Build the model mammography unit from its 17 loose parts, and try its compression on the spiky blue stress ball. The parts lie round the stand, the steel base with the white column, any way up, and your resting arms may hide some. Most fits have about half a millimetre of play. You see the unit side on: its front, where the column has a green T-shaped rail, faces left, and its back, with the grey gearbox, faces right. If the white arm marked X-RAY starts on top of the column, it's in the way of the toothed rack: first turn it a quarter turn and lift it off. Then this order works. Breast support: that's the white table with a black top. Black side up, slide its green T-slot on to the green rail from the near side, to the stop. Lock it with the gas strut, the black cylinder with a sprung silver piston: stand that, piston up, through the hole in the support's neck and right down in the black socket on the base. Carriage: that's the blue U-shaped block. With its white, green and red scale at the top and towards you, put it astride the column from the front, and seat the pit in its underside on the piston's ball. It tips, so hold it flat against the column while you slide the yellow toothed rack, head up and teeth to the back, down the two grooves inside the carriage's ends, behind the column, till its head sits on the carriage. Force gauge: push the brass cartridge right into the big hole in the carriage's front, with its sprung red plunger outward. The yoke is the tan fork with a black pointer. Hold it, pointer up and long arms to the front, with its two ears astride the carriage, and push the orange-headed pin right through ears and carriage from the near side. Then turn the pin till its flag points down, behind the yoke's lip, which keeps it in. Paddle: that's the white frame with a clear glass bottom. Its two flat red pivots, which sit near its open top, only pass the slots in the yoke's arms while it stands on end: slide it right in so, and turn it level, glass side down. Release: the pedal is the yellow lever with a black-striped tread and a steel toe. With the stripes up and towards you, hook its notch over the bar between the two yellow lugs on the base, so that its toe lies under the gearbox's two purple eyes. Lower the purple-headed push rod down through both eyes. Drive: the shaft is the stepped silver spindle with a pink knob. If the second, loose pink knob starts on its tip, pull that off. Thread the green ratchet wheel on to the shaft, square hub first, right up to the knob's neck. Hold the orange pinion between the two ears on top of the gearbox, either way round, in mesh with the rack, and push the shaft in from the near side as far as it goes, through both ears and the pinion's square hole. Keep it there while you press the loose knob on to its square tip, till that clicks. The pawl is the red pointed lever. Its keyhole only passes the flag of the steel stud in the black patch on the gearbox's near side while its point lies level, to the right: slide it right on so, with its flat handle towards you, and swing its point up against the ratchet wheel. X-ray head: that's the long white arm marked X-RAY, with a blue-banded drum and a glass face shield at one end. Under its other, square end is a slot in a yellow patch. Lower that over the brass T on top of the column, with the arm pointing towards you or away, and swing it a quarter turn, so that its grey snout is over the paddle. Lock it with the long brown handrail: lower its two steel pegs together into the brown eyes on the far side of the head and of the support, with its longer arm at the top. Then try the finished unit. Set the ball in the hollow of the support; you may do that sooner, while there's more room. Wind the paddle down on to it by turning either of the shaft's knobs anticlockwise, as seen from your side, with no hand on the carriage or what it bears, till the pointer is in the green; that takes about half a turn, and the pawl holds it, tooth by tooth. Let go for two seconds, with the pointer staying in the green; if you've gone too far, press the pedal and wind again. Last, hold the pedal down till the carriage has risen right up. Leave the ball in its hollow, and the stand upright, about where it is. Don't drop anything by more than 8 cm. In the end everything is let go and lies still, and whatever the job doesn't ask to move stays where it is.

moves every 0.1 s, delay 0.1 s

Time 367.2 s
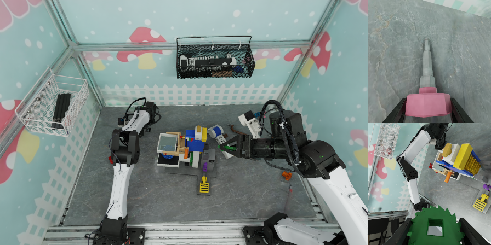C550 R532632332421552532561573530062 L420716411431571514495476597058

L501500500500500500460
L501500500500500500460
L501493500
L501485500
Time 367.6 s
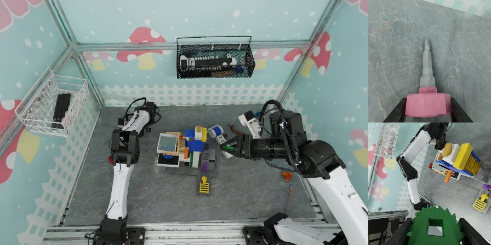C550 R532632332421552532561573530062 L420716411431571514495476597058

L501479500
L502477498
L501485496
L501491496
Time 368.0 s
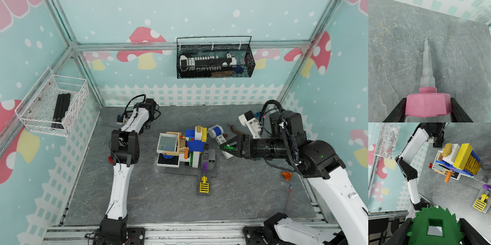C550 R532632332421552532561573530062 L421710412431571514495475597058

L500496496
L501496498
L501496499
L501496500
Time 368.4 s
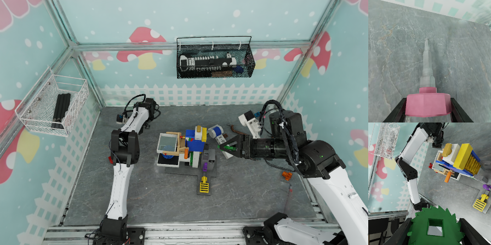C550 R532632332421552532561573530062 L420709411431571513495477597058

L500496500
L500496500
L500496501
L501496501
L500497501
L500498500
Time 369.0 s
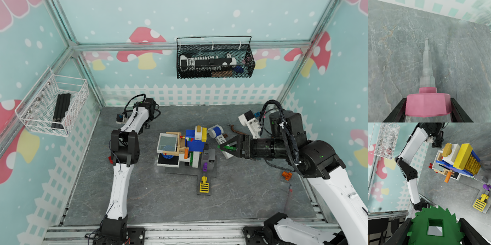C550 R532632332421552532561573530062 L420709411431571513495477597058

hold
hold
hold
L500503500
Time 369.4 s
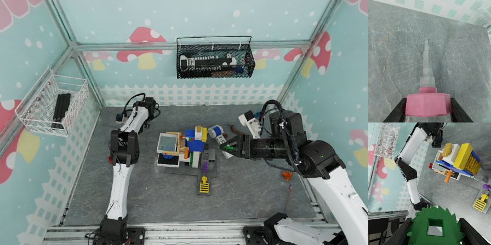C550 R532632332421552532561573530062 L421708411431571514495476597058

L500503500
R501504514497500498490 L509494492498505500490
R503509528493500495490 L518486484497510499490
R504511538490500493490 L526477478497515499490
R502515540488499493490 L533469483501517498490
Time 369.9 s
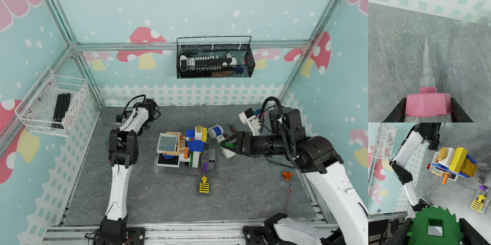C550 R533633337423555532563572527062 L422706406431571513498480598058

R503518534487497493490 L535469488502518498490
R505515529488497494490 L534474490502517498490
R504506516492496497490 L523489495500512498490
R503510516492496498490 L523490494499512499490
